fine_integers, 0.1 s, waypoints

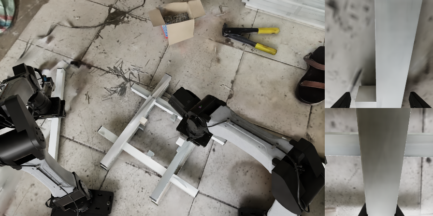R 234 -32 84, 3 4 -100, -45 -89 -5, 24. L 276 472 20, 0 0 -100, 18 -98 0, 73. Camera -21 38 921, 38 4 -92, 11 -99 0
23351,-3173,8387,-30162,7100,-311,2435,27570,47249,2042,31241,2824,-7,7268

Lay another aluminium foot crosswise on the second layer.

23147,-3625,6912,-30523,7263,16,0,27677,47358,2140,31341,2824,42,7348
